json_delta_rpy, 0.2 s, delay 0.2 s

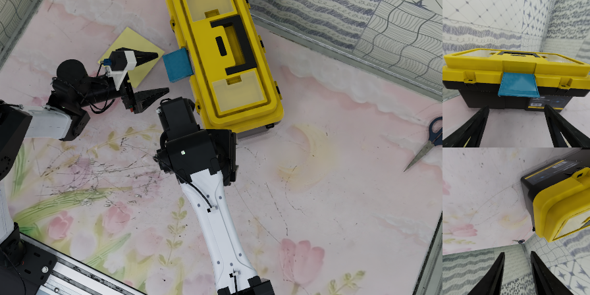R 365 -65 208, 41 -27 -87, 87 39 29, 40. L 483 170 128, 68 -73 -5, -73 -68 6, 86. Camera 132 -153 1199, 23 11 -97, 42 -91 0

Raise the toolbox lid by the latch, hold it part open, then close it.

{"right": {"grip": 0.46}, "left": {"position": {"x": -0.6, "y": 0.0, "z": -0.4}, "rotation": {"roll": 0.2, "pitch": 0.2, "yaw": 0.1}, "grip": 1.00}}
